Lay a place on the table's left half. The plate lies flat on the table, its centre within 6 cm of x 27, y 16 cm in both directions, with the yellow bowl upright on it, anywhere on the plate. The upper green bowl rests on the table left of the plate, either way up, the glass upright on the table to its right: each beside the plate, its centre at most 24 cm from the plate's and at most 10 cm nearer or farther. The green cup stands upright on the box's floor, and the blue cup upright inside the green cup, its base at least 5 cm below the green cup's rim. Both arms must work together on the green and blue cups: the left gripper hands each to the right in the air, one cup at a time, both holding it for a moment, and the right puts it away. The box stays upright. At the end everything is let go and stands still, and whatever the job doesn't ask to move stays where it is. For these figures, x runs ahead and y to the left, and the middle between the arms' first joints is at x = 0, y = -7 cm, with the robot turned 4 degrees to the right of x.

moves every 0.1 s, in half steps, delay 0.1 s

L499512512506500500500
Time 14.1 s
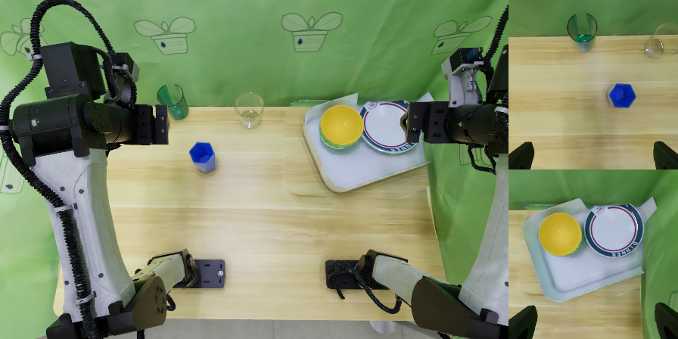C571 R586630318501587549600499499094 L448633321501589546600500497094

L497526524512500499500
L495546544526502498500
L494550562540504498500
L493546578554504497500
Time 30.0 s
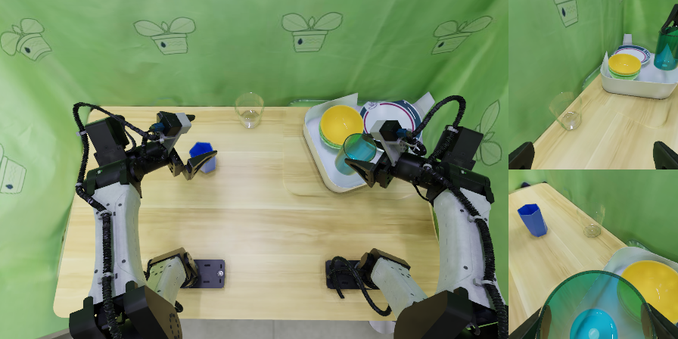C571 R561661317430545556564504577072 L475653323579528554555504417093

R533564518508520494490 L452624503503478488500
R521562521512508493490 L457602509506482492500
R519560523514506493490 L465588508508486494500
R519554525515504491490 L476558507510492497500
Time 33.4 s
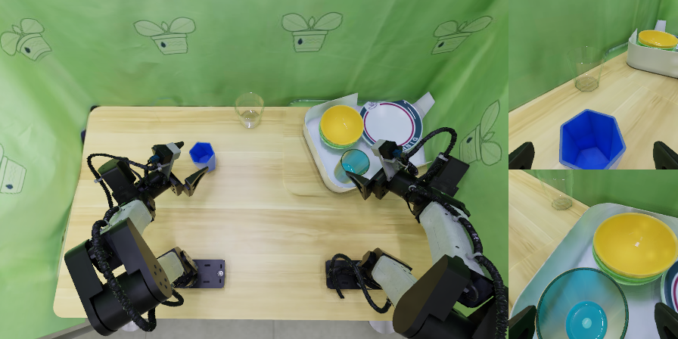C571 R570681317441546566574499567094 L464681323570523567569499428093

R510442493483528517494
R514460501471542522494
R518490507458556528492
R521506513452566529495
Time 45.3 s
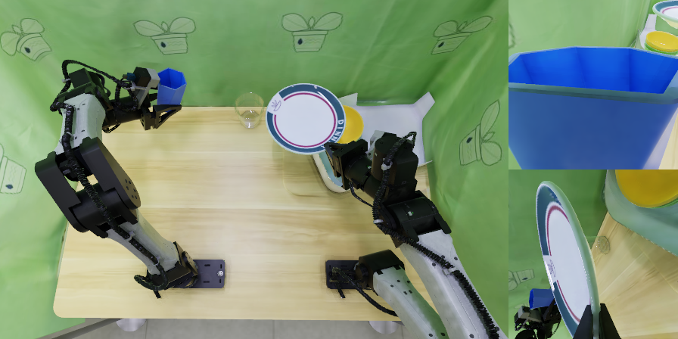C571 R541660317456555571528584453005 L454666356582534545548499412054

R373524472494496498496
R371518482498498496496
R366500488504496500496
R358476493510496505496
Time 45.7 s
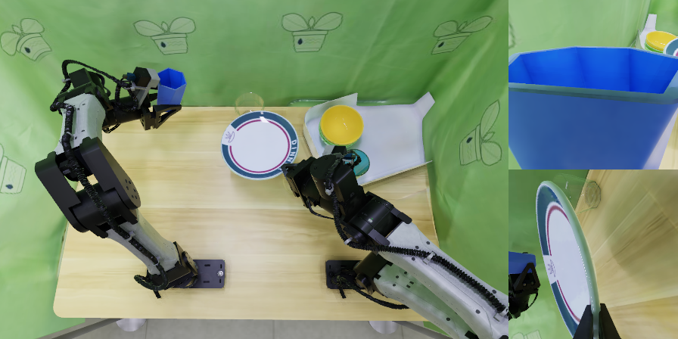C571 R517667306448562559540578452005 L454666356582534545548499412054

R350462499513494509496
R346478499515494511496
R346504495513492511496
R362546494512492507496
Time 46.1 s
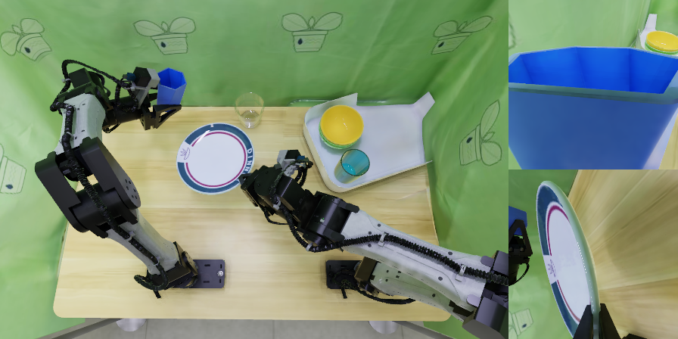C571 R492667301440561552545579459005 L454666356582534545548499412054

R374572494510494507496
R398586502509498509496
R415588507511500511496
R441582514511504513496
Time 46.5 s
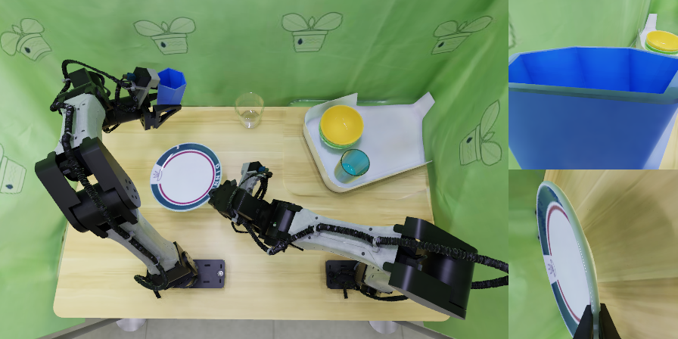C571 R474683297436563545551578463005 L454666356582534545548499412054

R463582514511506513496
R483574511509508509496
R498570508508508504496
R502556506508508502496
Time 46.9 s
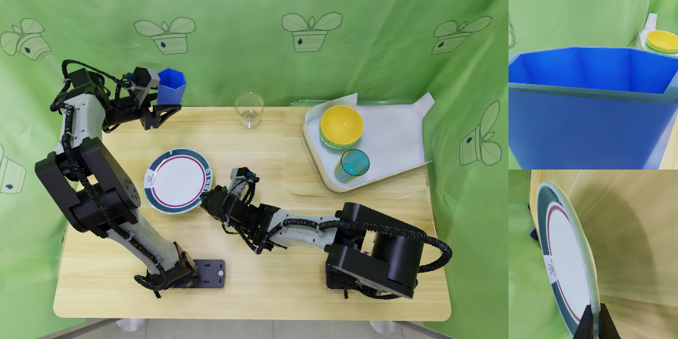C571 R468695298433559545548581465005 L454666356582534545548499413054

R504548506506508502496
R508536504506508500496
R512530503504508498496
R514526501504510496496
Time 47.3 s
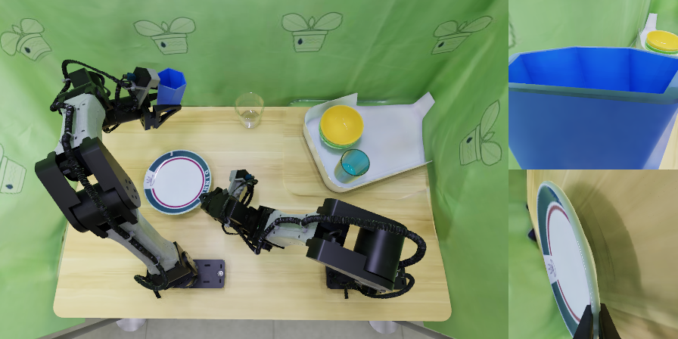C571 R466699298431556546545583466005 L454666356582534545548499413054

R516528501504508494496
R518530501502508492496
R518532501502510492496
R518530501502508492497
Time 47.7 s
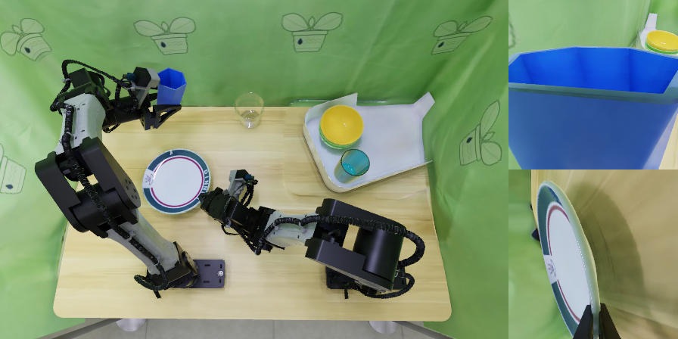C571 R466699298431555547544583467005 L454666356582534545548499413054

R514522501500506494496
R508508502
R504504502
R504504500
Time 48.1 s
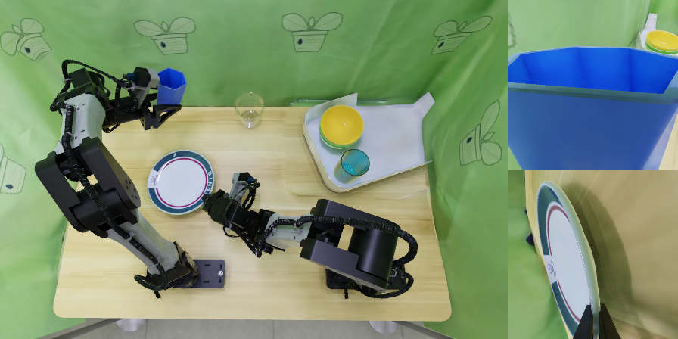C571 R468702298434556549545583466005 L454666356582534545548499413054

R502504500
R502504500
R502504498
R502504498
R502504498
R502504498
R502504498
R502504498
R500504498
R502504498500500498531
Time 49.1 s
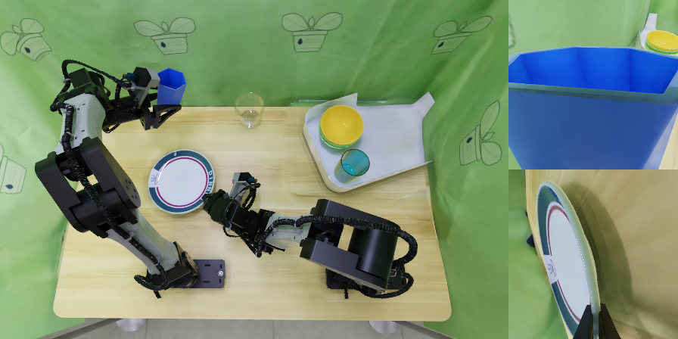C571 R468702298434556550545583466005 L454666356582534545548499413054

R502504498500500498531
R504504498500500498521
R506508496
R525504483
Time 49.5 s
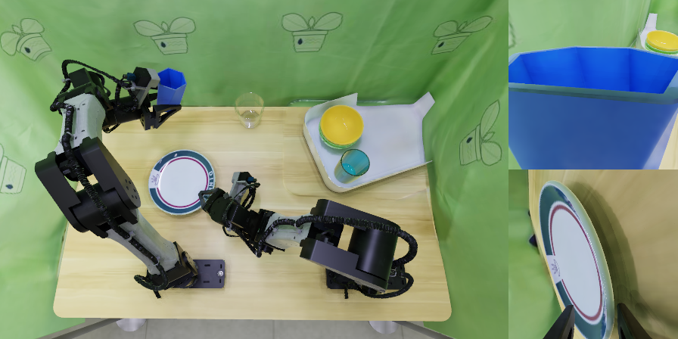C571 R468701299433555550544584467034 L454666356582534545548499413054

R542500470
R559474457
R559432454
R562382474502498498500
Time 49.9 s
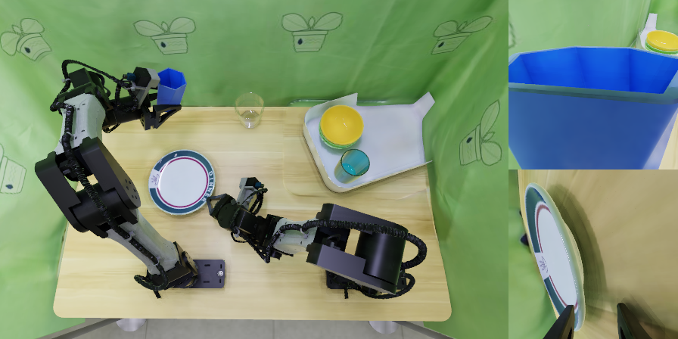C571 R474702294434557549546582466034 L454666356582534545548499413054

R571368490503496490500
R607406525506488470500
R637454550507480450500
R654500568510472438500
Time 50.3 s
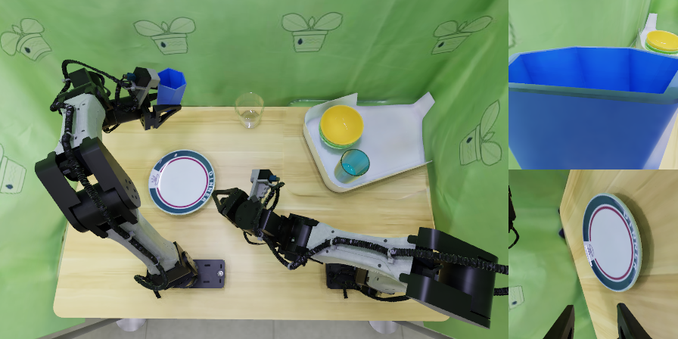C571 R483677296431550552541587472034 L454666356582534545548499413054

R653516559508460434500
R643516551508450438500
R635510548510446442500
R629502546511442447500
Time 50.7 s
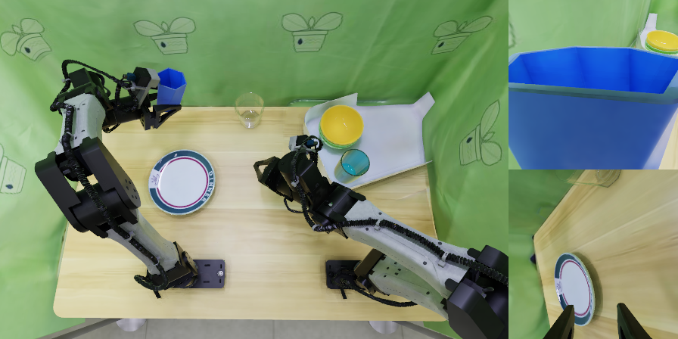C571 R510678313446565553565572479034 L454666356582534545548499413054

R626498544511440451500
R621496547511440453500
R621506549507440450500
R619512547505440452500
